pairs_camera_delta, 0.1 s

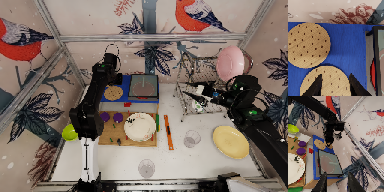R 180 -32 537, -88 -31 36, 30 -95 -8, 31. L -177 -91 826, 0 11 99, 100 0 0, 44. Camera 797, -1 -64 -77

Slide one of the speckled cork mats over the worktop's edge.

R: position x=+25 y=-26 z=-23 rotation rx=-5.8 ry=-3.0 rz=+7.5 grip=+1 | L: position x=+0 y=+0 z=+0 rotation rx=-0.1 ry=+0.0 rz=+0.0 grip=+1
